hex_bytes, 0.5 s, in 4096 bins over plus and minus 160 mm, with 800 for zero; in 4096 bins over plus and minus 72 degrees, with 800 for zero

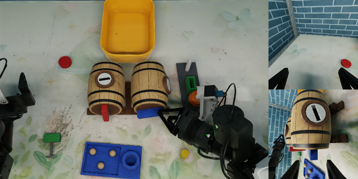R 80 648 261, -70 42 57, 52 86 1, 49. L -330 608 343, -21 17 96, 98 2 21, 92. Camera 730, 0 89 46, 100 0 0

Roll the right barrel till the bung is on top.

7D779A91D7F47DF7F677D800800800800800800000
